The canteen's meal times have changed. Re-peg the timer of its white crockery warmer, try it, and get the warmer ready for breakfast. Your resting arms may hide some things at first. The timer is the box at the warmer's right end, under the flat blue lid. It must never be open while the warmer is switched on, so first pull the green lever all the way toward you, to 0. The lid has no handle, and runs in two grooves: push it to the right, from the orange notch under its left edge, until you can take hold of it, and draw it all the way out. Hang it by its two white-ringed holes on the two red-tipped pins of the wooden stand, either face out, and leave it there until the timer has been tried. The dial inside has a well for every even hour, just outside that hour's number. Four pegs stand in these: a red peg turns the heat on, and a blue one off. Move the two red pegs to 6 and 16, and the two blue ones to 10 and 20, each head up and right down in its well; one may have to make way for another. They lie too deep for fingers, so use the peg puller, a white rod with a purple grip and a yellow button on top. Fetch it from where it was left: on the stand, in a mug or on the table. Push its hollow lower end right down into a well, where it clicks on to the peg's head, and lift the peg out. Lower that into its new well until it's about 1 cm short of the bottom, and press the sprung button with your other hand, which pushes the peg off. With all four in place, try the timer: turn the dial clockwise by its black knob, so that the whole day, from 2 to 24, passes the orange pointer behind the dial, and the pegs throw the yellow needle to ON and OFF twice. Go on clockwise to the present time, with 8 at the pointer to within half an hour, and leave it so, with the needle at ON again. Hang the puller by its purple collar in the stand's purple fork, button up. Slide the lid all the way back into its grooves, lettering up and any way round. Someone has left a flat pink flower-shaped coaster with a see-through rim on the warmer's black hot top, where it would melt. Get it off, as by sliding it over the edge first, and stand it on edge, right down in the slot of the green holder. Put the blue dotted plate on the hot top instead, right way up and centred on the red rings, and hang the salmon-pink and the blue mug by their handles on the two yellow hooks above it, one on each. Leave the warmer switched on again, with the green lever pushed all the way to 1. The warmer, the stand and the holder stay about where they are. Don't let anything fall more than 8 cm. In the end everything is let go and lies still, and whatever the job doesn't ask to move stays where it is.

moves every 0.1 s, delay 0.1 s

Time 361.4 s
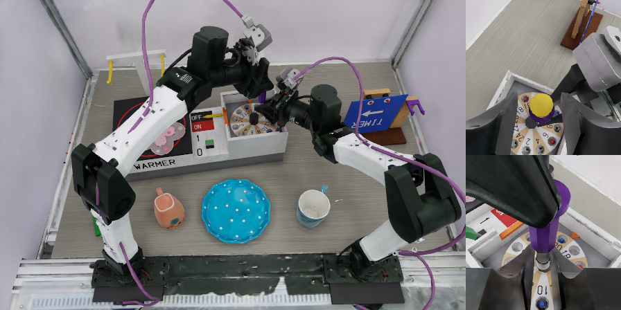C559 R512678398421510560561499580014 L518654399581534548551500414048

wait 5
R516500499501506501490 L493495496
R531502498501511501490 L486490492
R545504496500515501490 L480487487
R539506494499513500490 L481489487
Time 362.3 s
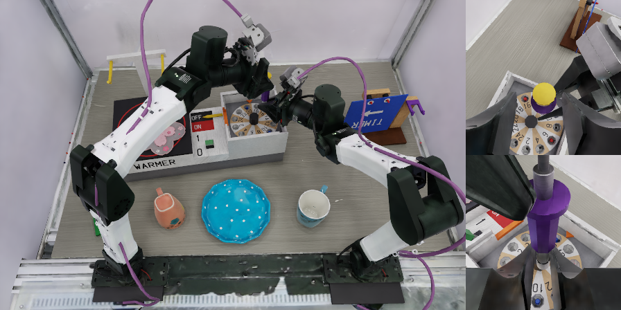C559 R518677398425508566566498575014 L516651397582533547550501413048

R538510495498513500490 L479492488
R539517495497513500490 L479497490
R546525493495515500490 L477502489497500503500
R539523494495513500490 L481505491497500503500
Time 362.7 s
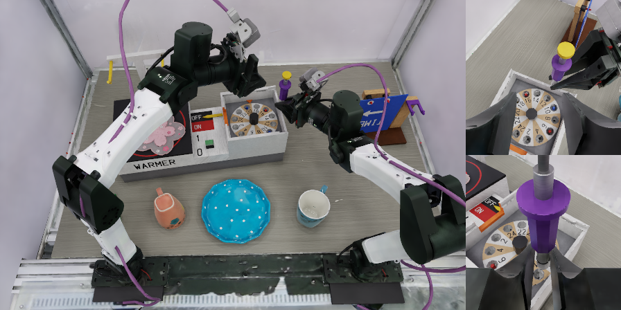C559 R530676397434508574574497567014 L511645393582531548550501414048

R538519495496512501490 L487510495494497502500
R538518494497511501490 L494516499490494501500
R545524493496512501490 L498523503487491501500
R537522494496510501490 L498525504487490501500
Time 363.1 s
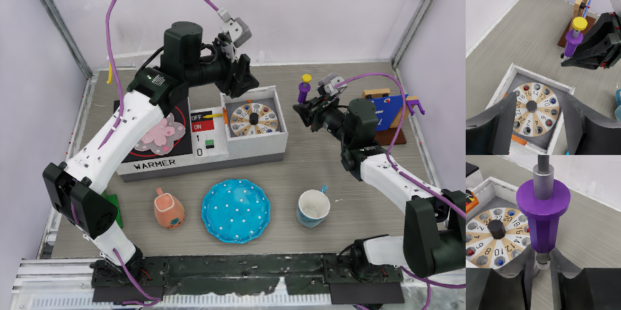C559 R543678397444508583583498556014 L508644392582531549552498414048

R534521493497509501490 L498527506486488501500
R533521493497508501490 L499529508485487501500
R540524491497509501490 L500529508484486500500
R533521492497508501490 L501527507486488500500
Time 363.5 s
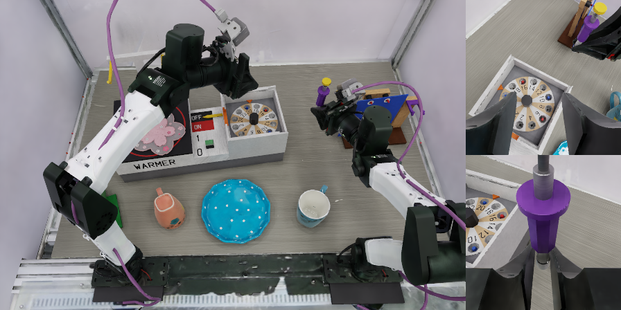C559 R556681396454508588589498546014 L507646392578534553559490420048

R531521492497507501490 L501530509485487501500
R530521492498506501490 L501533510484486501500
R537524491497507502490 L502536510482485501500
R531523492497506502490 L502533510484488502500
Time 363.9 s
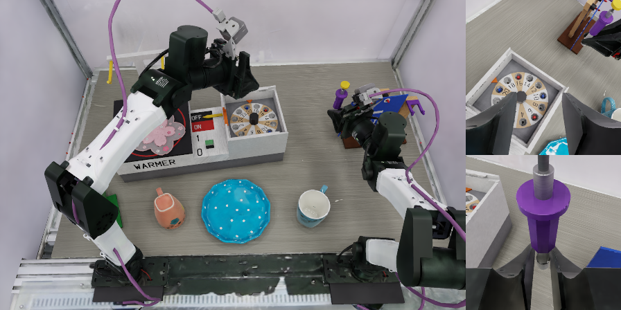C559 R568684396463508593593499537014 L507649393574538556566480427048

R529523492497505501490 L502532510484487501500
R528524492498504501490 L501530510485487501500
R534528492497505502490 L502527510485485500500
R528529493496505502490 L502522509488488500500
